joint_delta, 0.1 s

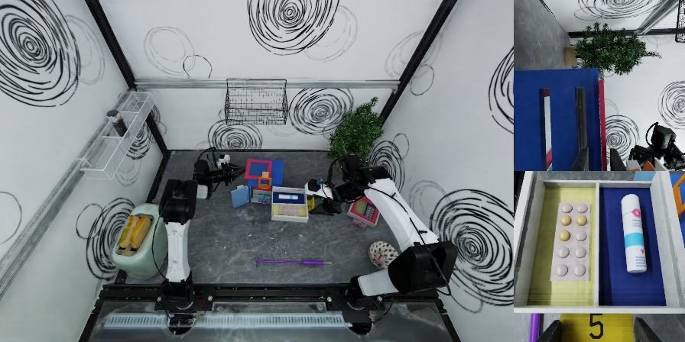R joints 8 84 80 -74 -43 -74, 261 -149 227, 5 68 -73, 100 -7 0, 56. L joints -4 132 73 64 70 -94, 500 115 141, 28 -96 0, -2 0 100, 15. Camera -126 52 888, 64 0 -77, 0 -100 1

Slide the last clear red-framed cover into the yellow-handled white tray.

R500500500500500500485 L495505507518505487499
